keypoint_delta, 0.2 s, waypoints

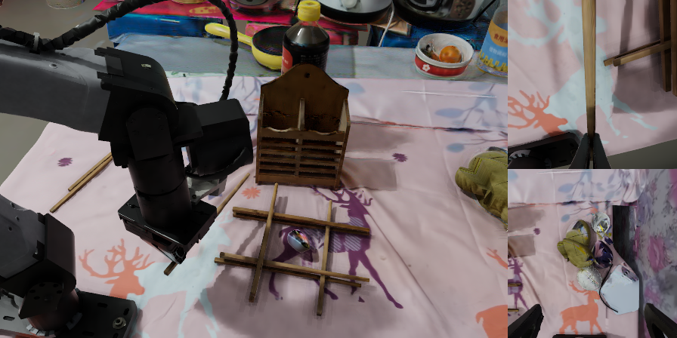R 447 257 439, 8 90 43, 98 0 -18, 93. L -98 481 343, 2 100 0, 86 -2 -50, 6. Camera 554, 0 69 72, 100 0 0

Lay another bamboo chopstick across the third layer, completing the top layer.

R500500500495500501504500499 L571495477511498517518500506
